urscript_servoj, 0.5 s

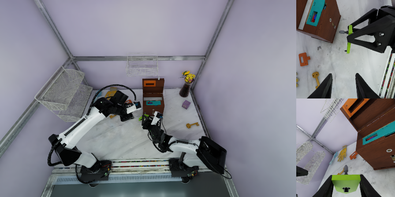R joints 57 74 27 41 36 46, 278 -46 213, 92 37 -11, 20 -71 -67, 43. L joints -39 89 94 -68 10 32, 265 50 264, 24 -44 -87, -95 -30 -11, 39. Camera -109 -49 904, 63 -2 -78, -3 -100 0
servoj([1.0009, 1.2921, 0.4628, 0.7210, 0.6248, 0.8022]) # right
rq_move(139) # right
servoj([-0.6814, 1.5468, 1.6469, -1.1807, 0.1776, 0.5632]) # left
rq_move(151) # left

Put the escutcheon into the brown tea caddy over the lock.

servoj([0.9963, 1.4906, 0.3854, 0.7279, 0.9360, 0.3807]) # right
rq_move(166) # right
servoj([-0.4513, 1.6456, 1.3166, -0.7539, 0.6299, 1.1962]) # left
rq_move(148) # left
